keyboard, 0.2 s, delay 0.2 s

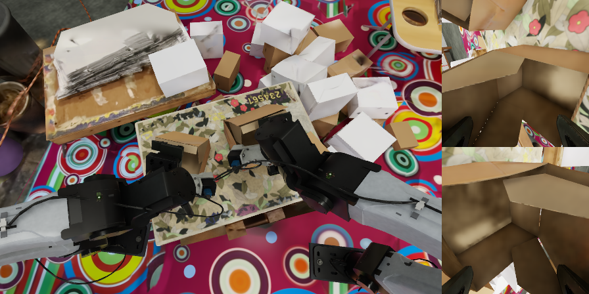R 114 496 211, -8 71 70, -23 -70 68, 91. L -116 506 152, 16 70 69, -17 71 -68, 91. Camera 613, -1 94 34, 100 2 0

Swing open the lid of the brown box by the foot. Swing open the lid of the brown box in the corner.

R> a2 f6 w2 k7 q3 j2 L> f6 w2 k8 j2
